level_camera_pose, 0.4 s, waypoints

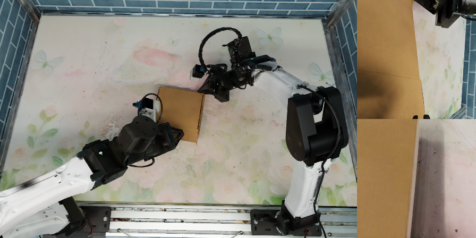R 80 792 403, -68 73 4, 8 2 100, 0. L 4 690 221, 68 59 44, 63 -77 8, 5. Camera 839, 0 93 36, 100 0 0
R520698351432573504508502600000 L501672305568559544563423508005

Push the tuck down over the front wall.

L507673306557574537581443489000
